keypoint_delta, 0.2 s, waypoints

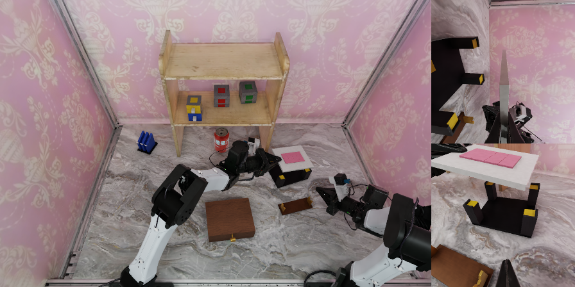R 385 819 448, -58 35 73, 80 7 60, 1. L 228 746 536, 95 15 26, 15 -99 2, 7. Camera 883, 0 77 64, 100 1 0

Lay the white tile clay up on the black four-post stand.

R508494507488482496493480504 L512511507494511511496497510
